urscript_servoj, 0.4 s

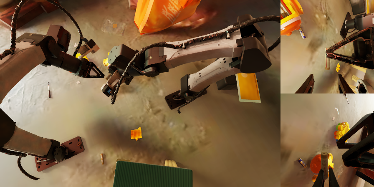R joints 62 70 43 -20 12 -68, 192 -29 135, 50 49 -71, 62 37 69, 10. L joints -34 100 76 -63 48 14, 197 22 148, -39 -64 -66, -61 -37 71, 42. Camera -122 -20 701, 30 -13 -94, -42 -91 -1
servoj([1.0806, 1.2162, 0.7550, -0.3516, 0.2140, -1.1837]) # right
rq_move(228) # right
servoj([-0.5971, 1.7378, 1.3287, -1.0936, 0.8456, 0.2460]) # left
rq_move(141) # left

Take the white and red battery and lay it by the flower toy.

rq_move(255) # right
servoj([-0.6337, 1.7288, 1.2860, -1.0112, 0.8387, 0.1938]) # left
rq_move(172) # left
